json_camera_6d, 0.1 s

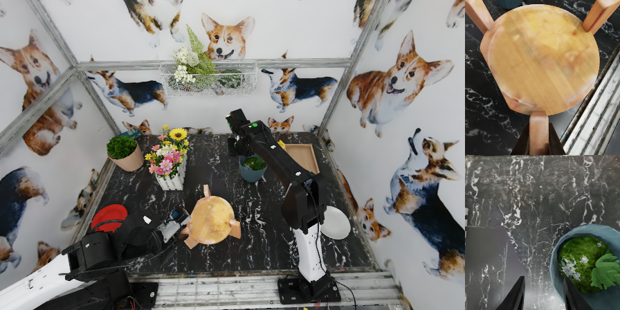R 24 -14 808, -14 21 97, 99 0 14, 40. L -154 249 603, 56 16 81, 62 57 -54, 15. Camera 794, 0 -64 -77
{"right": {"position": [0.024, -0.014, 0.808], "rotation": [-0.034, -0.977, 0.210, 0.990, -0.004, 0.143], "gripper": 0.040}, "left": {"position": [-0.154, 0.249, 0.603], "rotation": [0.546, -0.808, -0.220, 0.620, 0.567, -0.543], "gripper": 0.015}}

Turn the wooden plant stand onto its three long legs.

{"right": {"position": [0.028, 0.003, 0.826], "rotation": [-0.091, -0.960, 0.267, 0.995, -0.076, 0.065], "gripper": 0.040}, "left": {"position": [-0.159, 0.262, 0.613], "rotation": [0.605, -0.772, -0.197, 0.603, 0.605, -0.520], "gripper": 0.000}}
